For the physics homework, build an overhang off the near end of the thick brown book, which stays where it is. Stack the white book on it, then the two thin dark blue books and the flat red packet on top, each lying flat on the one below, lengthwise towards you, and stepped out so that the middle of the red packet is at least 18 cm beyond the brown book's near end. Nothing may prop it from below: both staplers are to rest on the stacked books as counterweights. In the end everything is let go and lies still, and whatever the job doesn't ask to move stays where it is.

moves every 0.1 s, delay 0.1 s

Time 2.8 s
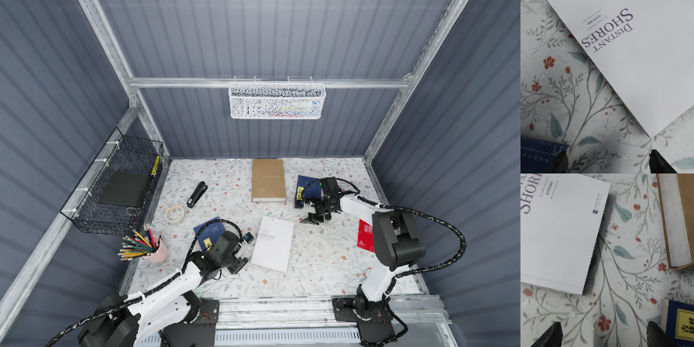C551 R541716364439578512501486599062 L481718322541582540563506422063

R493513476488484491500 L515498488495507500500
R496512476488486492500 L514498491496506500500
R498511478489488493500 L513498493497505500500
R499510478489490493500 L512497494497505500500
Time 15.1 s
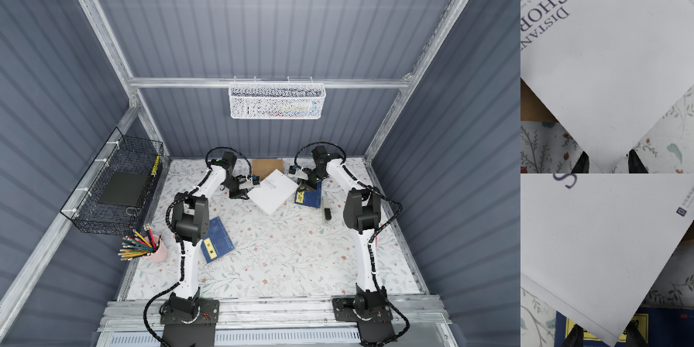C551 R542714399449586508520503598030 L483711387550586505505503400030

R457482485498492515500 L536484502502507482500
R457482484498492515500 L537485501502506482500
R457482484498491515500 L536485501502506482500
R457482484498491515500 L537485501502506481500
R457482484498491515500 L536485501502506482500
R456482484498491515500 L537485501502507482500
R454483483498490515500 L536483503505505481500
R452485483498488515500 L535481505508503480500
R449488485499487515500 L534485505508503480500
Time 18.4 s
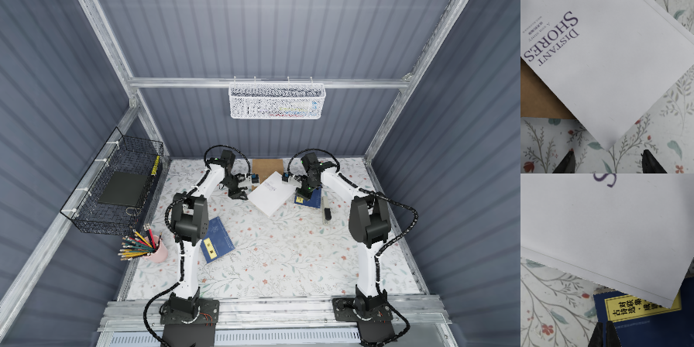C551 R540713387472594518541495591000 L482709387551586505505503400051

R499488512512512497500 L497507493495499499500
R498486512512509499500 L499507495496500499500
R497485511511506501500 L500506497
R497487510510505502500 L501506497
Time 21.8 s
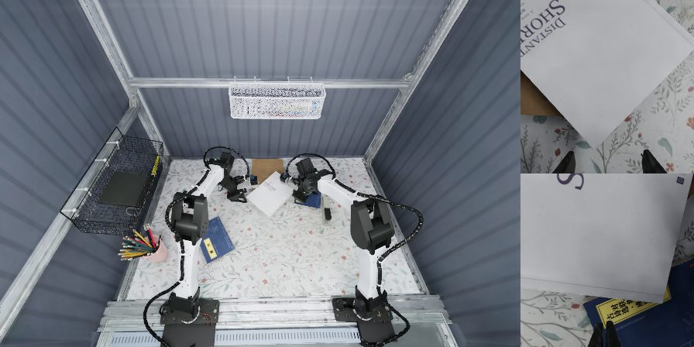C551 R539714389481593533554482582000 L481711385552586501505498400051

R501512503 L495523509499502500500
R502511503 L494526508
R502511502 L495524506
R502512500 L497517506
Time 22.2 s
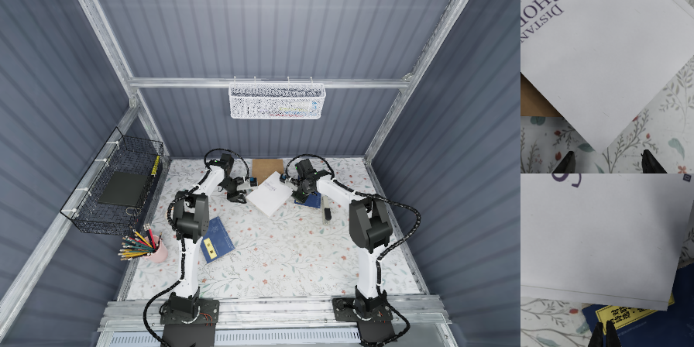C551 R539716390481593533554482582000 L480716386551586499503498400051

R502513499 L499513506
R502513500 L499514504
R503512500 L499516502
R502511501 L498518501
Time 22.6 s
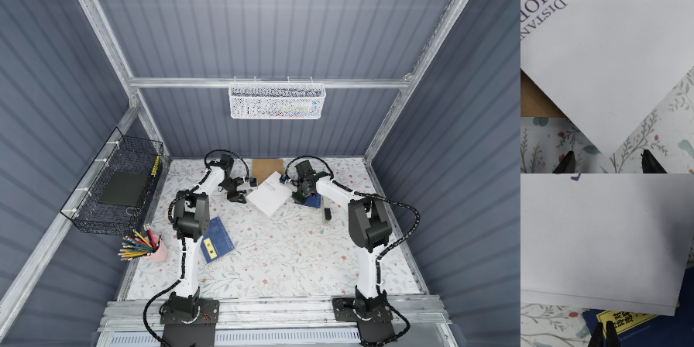C551 R539718390481593533554482582000 L480717388552586501502500400051

R502509500 L498517500
R502507500 L498515500
R503507500 L498514499
R503506499 L498513500
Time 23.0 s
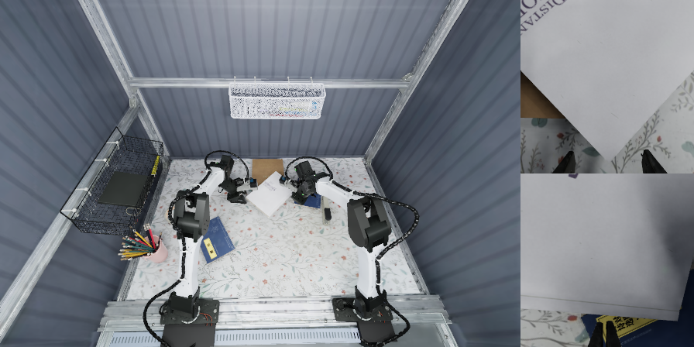C551 R539719390481593533554482582000 L480718388552586502502500400051

R502506499 L498513499497499500500
R501505499 L498513499497499500500
R501503500 L498511499
L499507500
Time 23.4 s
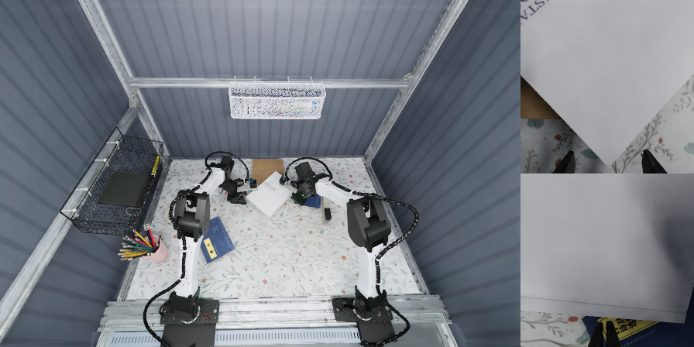C551 R539720390481593532554482582000 L480720388551586500502499400051

L499502500
hold
hold
hold
R497500503 L504498500500500500484
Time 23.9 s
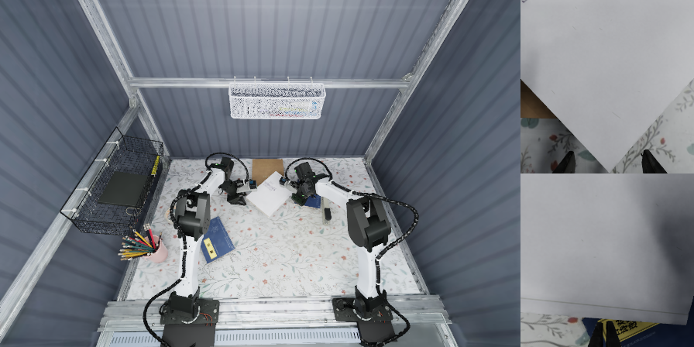C551 R539720390481593533554482582000 L480722388552586500503498400051

R494499505 L507498500500500500484
R491497509501499501500 L510494498500500499483
R490492513502499502500 L512490497500499499492
R491488518503500503500 L513488494500494499495
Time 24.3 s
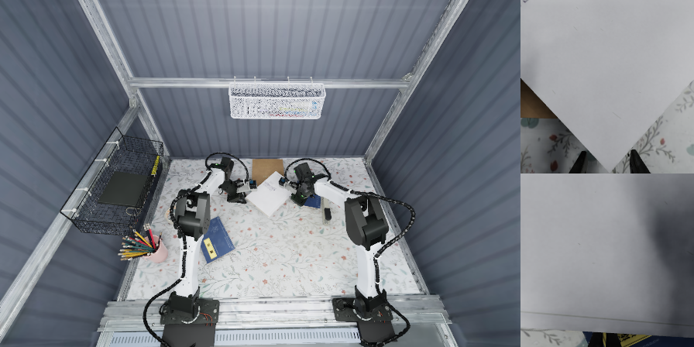C551 R539723391481593532554483583000 L480722388552586500504497400030

R491488520503499503500 L515486490500490499500
R493491521 L515484488502485499500
R493492522 L514476493506482499500
R492492523 L515474498508480499500
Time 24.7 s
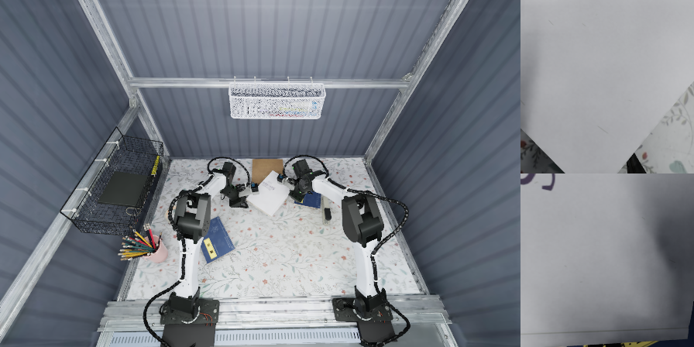C551 R537722396480592533553482583000 L482725382552585499514491401028

R492491522 L516476502508479500500
R492491522500499502500 L517478505509478501500
R491492520 L517479505509477501500
R491493519 L517479506509477501500
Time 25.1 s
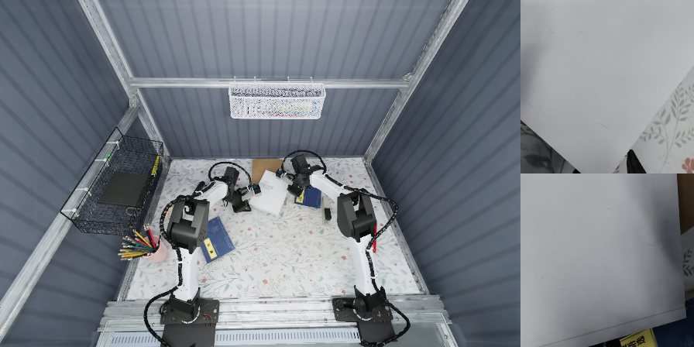C551 R535721404480592534553481582000 L485723377550586509533491406028

R491494516 L517479507509477500500
R491494516 L517479509509476500500
R490495514498499501500 L517479509509477500500
R492495509 L514479511509482500500
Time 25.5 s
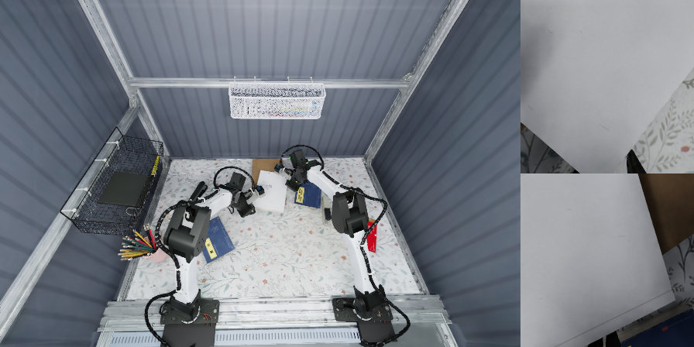C551 R534721410480592534554481582000 L489723374545587519551492415028

R494496504 L511482512509484500500
R496497501497499501500 L509485512509486500500
R496497502 L508486511509488500500
R496497504 L509486510509489501500
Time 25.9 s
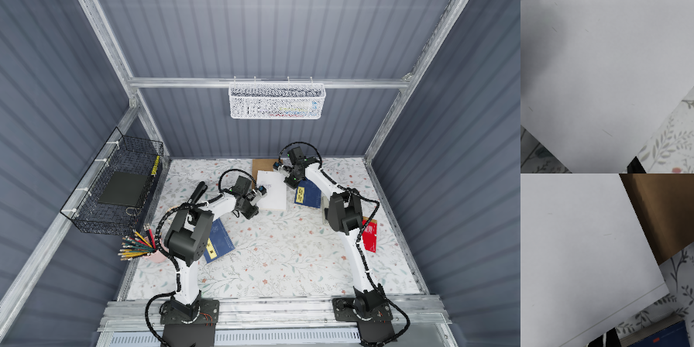C551 R533721413480592534553482582000 L492724373541588525563493423028

R496497504498500500500 L508486510509489501500
R496497502 L507484511509492500500
R498497501 L506483510509493500500
R500498500 L505482510509492501500
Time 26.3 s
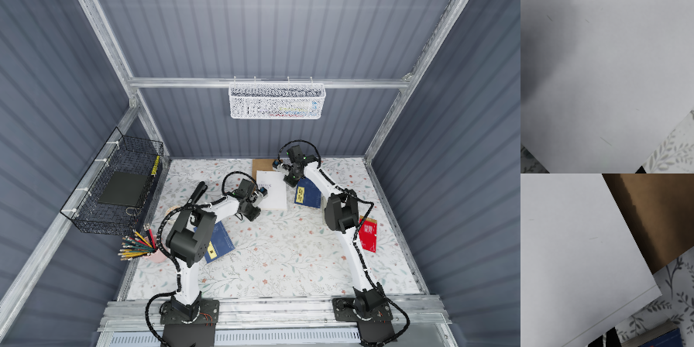C551 R532721416480592533553482583000 L493726373537589528569493428028

R499496501 L505482510509494501500
R499496501 L504481510509495501500
R499496499 L504480510509497500500
R499496499 L504480510509498500500
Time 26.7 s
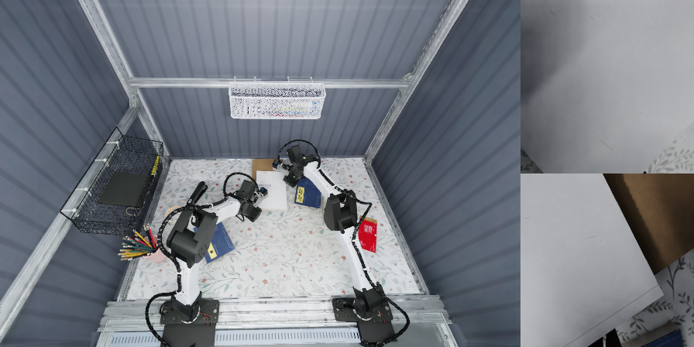C551 R532722416480593532553483583000 L493727373535589529572494431028

R499496499 L504480510509498500500
R499496499 L504480510509498500500
R499496500 L503481510508499500500
R499496500 L503485509506499499500
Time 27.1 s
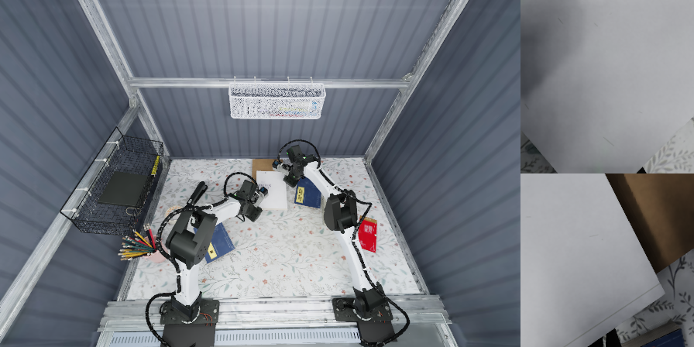C551 R532721416481593532553483583000 L494725373534588532573497432028

R499497500 L502491507504500499500
L502496504
L502497503
L502497503
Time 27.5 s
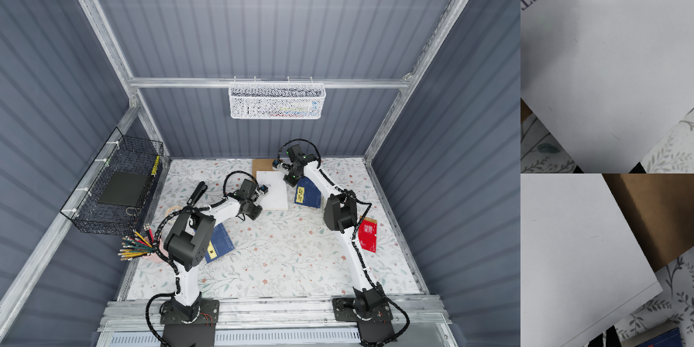C551 R532721416480593532553483583000 L494722374534587535573499432028

L502497503
L502498503
L502498503
L502498503
L502498503
L502498503
L502498503
L502498503
L502498503
L501498502
L501499502
hold
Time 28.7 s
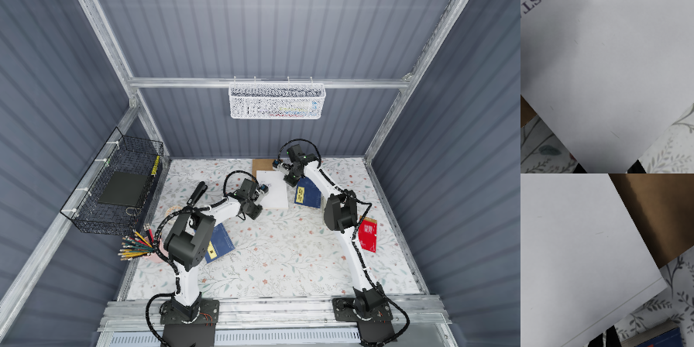C551 R532721416480593532553483583000 L494722375534587536573499432028

hold
hold
hold
L499502498
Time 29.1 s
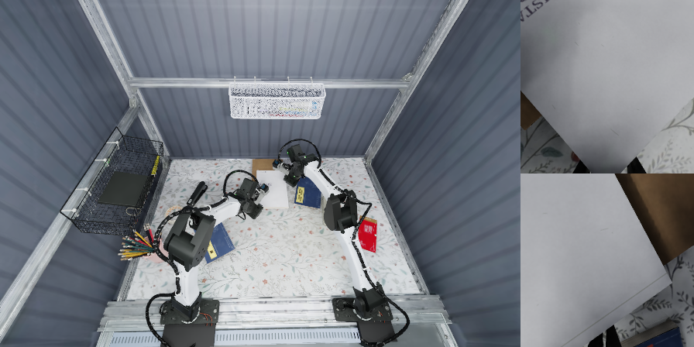C551 R532721416480593532554483583000 L495721376535586537573499432028

L499502498
R504499501 L496501496499500501512
R509498501500501499500 L493501493499500501512
R512492501 L491493490498500501513
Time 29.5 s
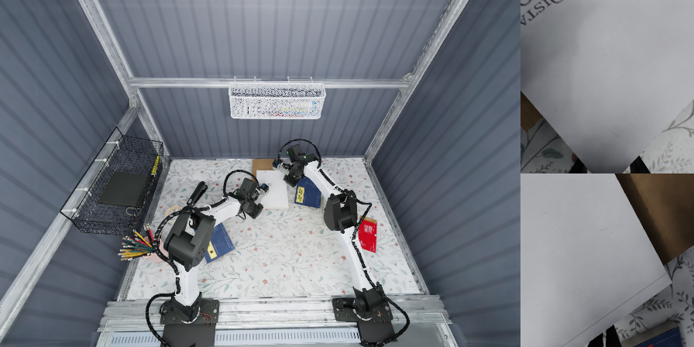C551 R532721416480593532553483583000 L495721376535586538573500432036

R512486500 L489486486497500502507
R510476500 L490475485497500502500
R508466502 L490468485495500503500
R508473499 L478481477492502506529
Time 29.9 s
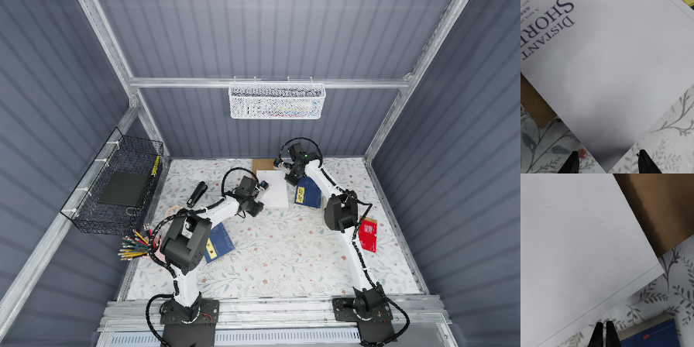C551 R533716416480593532553483583000 L495714376537584541573501432045

R510492491 L465497468489504509529
R513510484494500497500 L455515460486505511516
R513499489 L449525455484505512500
R511479497504500501500 L448530450483506513500
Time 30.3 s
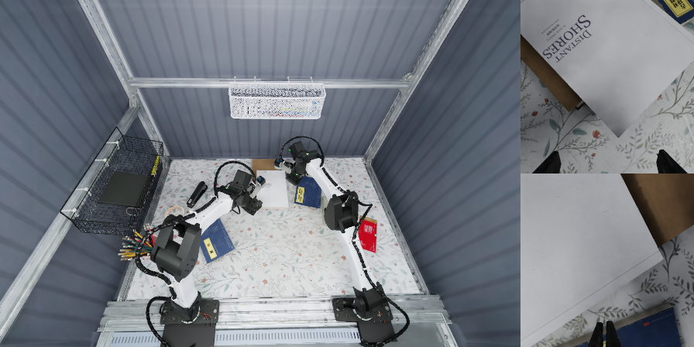C551 R535718412482595526553487584000 L489706375535585540572504430074

R509466503508500502500 L451528449484507512500
R508465503509500502500 L452525450485507511500
R508472501507500502500 L453523450485507510500
R509479498505500501500 L453523450485507510500
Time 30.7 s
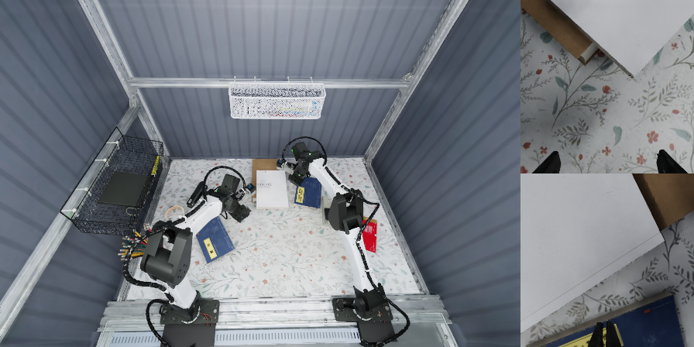C551 R537715411482594528553486584000 L476710367529590534569505427074

R509482498504500501500 L454524449484507510500
R510481497504501501500 L454524447484507510500
R510479497505501501500 L456524446484507509500
R509477497505500501500 L455523445483507509500
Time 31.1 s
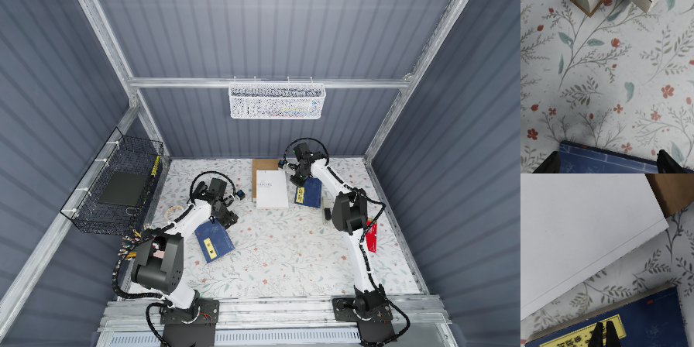C551 R539715408482595527553486584000 L463712360523593528565507424074

R509477498506500501500 L456523445483508509500
R509478498506500501500 L457523445483508509500
R510480496505500501500 L457523444483508510500
R510480497505500501500 L457523443482508510500
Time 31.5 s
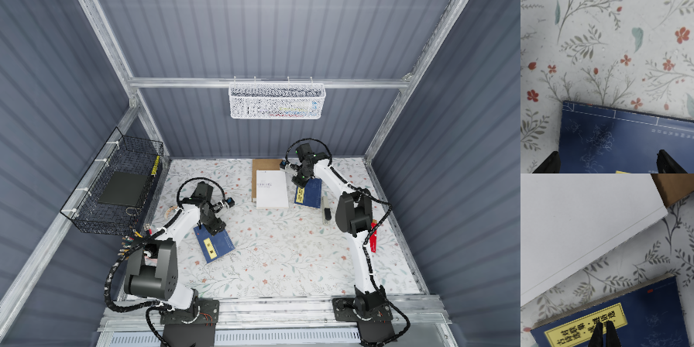C551 R541713406482594528553486584000 L451714353518596523561507421074

R509480497505500501500 L458522443482507509500
R508481499505501501500 L471519450483506507500
R507482499504501501500 L476518451484506506500
R507483499504500501500 L479517453484506506500
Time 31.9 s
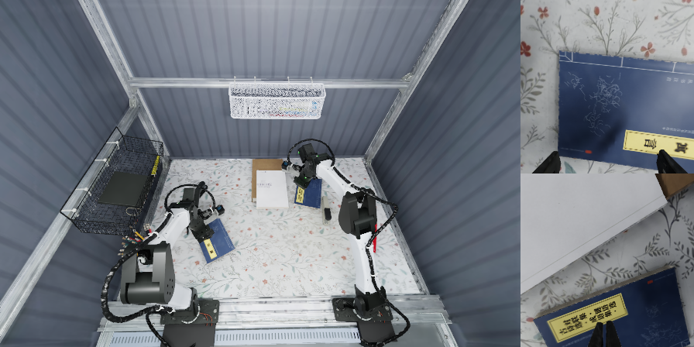C551 R542712405481594528553485584000 L440717347512598518557508418074

R507484498504500501500 L478518452484505505500
R507484498504500501500 L479517453483503505500
R506483499504501501500 L484516455484503504500
R505482500504501501500 L490515458485503502500
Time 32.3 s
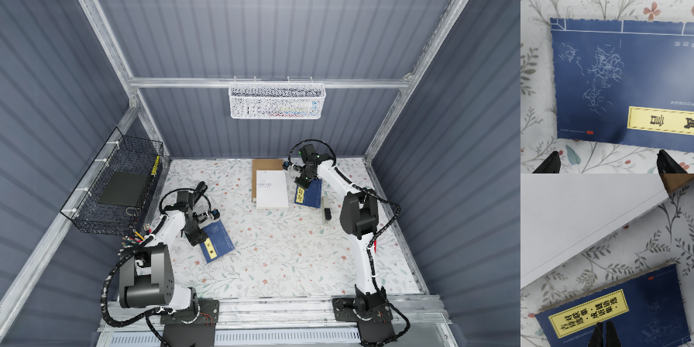C551 R543711404481594528553486584000 L433718344508598516554509416074

R505483500504501501500 L492514459485502502500
R506484499504501501500 L493514460484502502500
R506485499504501501500 L493514459484502502500
R506484499504501501500 L492515458484502502500
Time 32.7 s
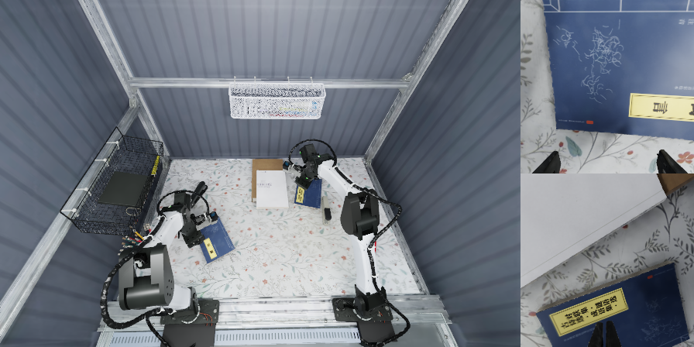C551 R544711403481594528553485584000 L431718342506599515551510415074

R506484500504500501500 L492515458484501502500
R506484500504500501500 L494514459484501501500
R505485500504500500500 L497513461485501500500
R505485500504501500500 L499512462485500500500
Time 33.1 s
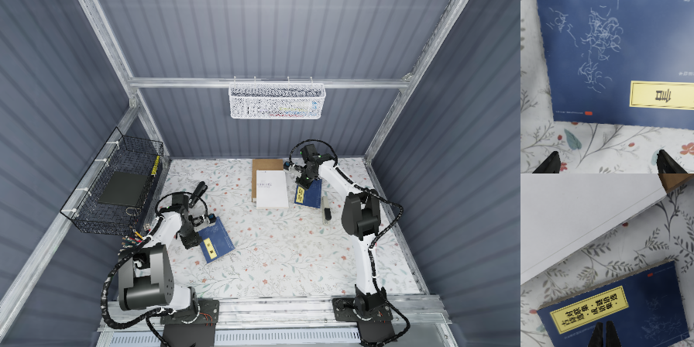C551 R544711403481594529553485584000 L428719341504599513550509414074

R504485501504501500500 L501512463486500500500
R504485501504501500500 L501512463486500499500
R504486501504501500500 L502512464486500499500
R504491502 L501510468487500499500
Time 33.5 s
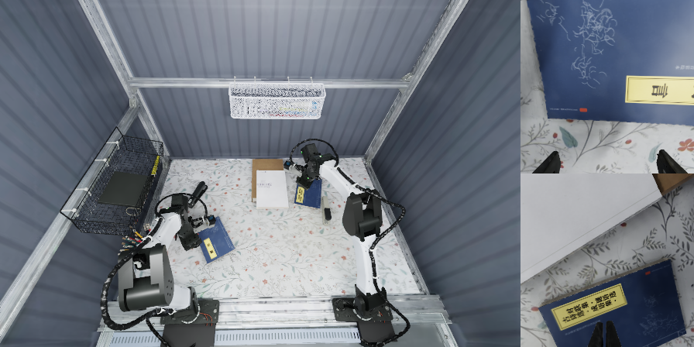C551 R544708403480593530553484583000 L428720338503599510550507413074

R504498501 L501506477490499499500
R503503501 L501503485493499499500
R501505500 L501502491496500500500
R500504500 L501501495
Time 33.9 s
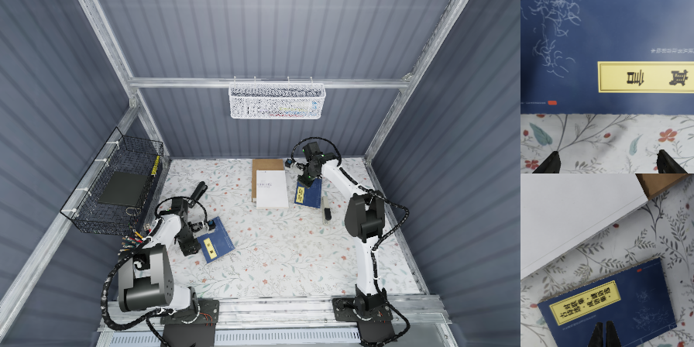C551 R545706403481593533554482583000 L428721333504600503550501413074

R500503500 L501501498
R500503500
R499503500
R499503499
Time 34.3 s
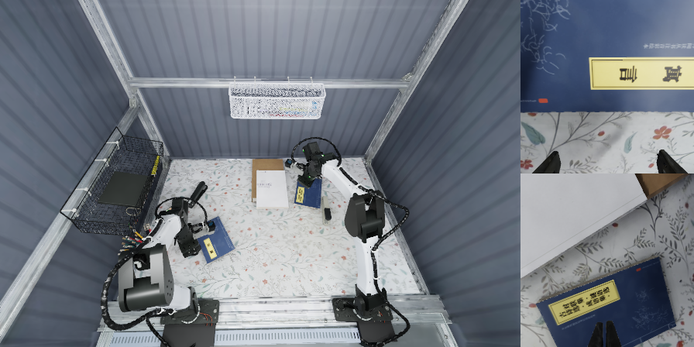C551 R545706403481593533554482582000 L428722332503600501550499413074

R499503500
R499503500
R499503500
R499503500
R500503500
R500503500
R500503500
R499503500
R500503500
R500502500
R500502500
R500502500 L502509500499499499500
L504517501499498499500
L504522500
L503523501
L503517504
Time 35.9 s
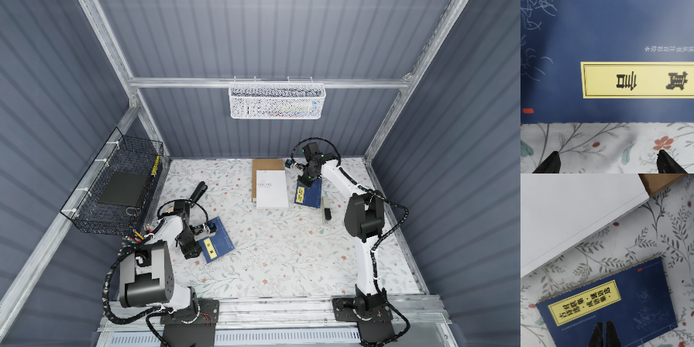C551 R545707403481593532554482583000 L428726331504600499551497414074

L504513506
L507509508
L510507509
L513504513502498499500
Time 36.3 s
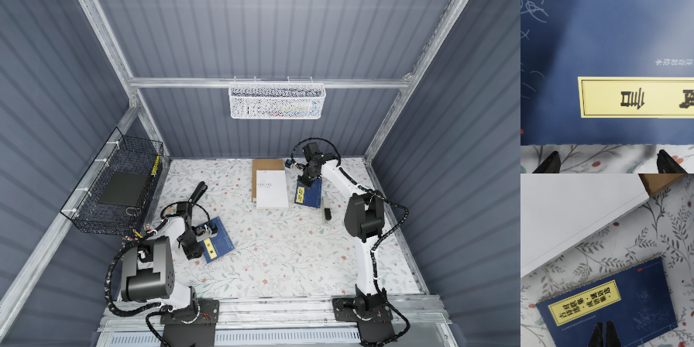C551 R545707403481593532554482583000 L430729332504600500551498414074

L515500519503496498500
L521499522503494498500
L526499524503492497500
L533499526503492497500
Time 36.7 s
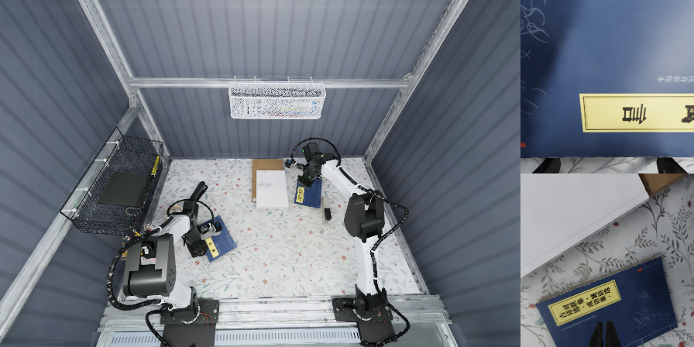C551 R545707403481593532554482583000 L433730334502600500553499415074

L536499528503491497500
L528499523503492497500
L526499522503492497500
L524500520502492497500
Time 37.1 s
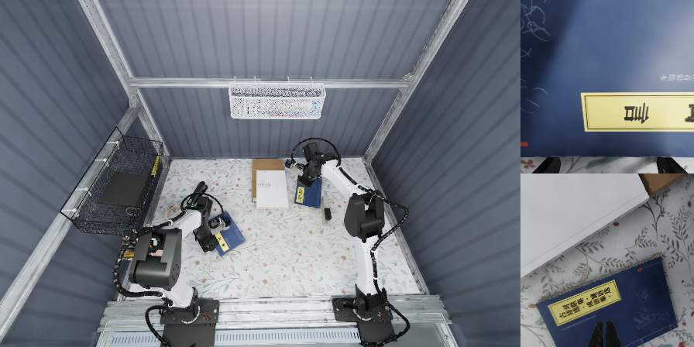C551 R545707403481593532554482583000 L442730339501600501556500417074

L526500521502493497500
L520500518502495497500
L518500516502495497500
L516500515502495497500
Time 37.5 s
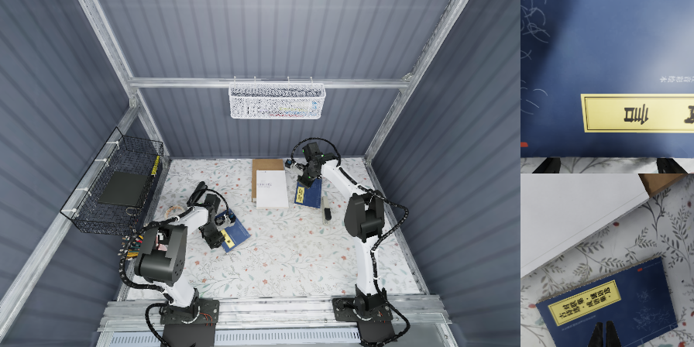C551 R545707403481593532554482583000 L447730342500600501560500420074

L518500515502496497500
L517500515502497497500
L516500514502497497500
L514500513502498497500
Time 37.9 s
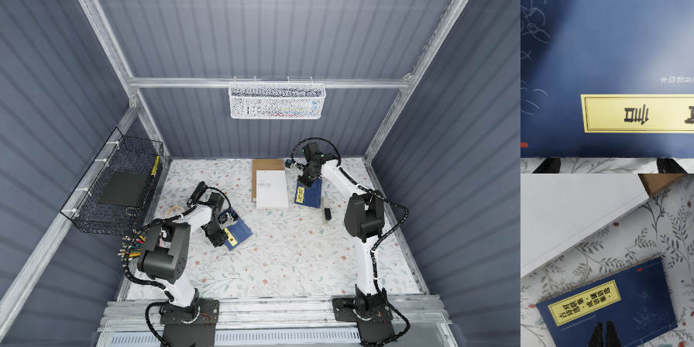C551 R545706403481593532554482583000 L450730344500600500563500422074

L514500512501499497500
L515501512500501498500
L514501511
L511500509
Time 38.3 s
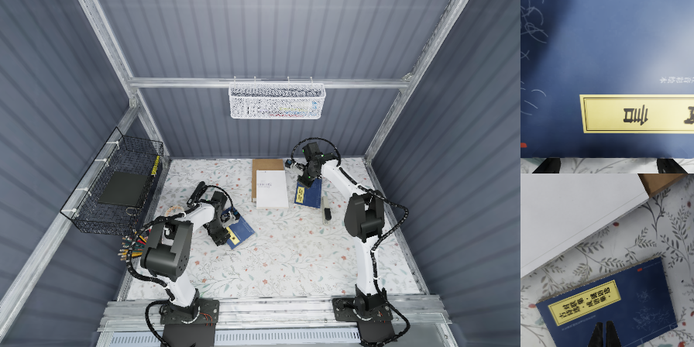C551 R545706403481593532554482583000 L452730345500600500563500422074

L508501507
L507501507
L507501507
L507501507
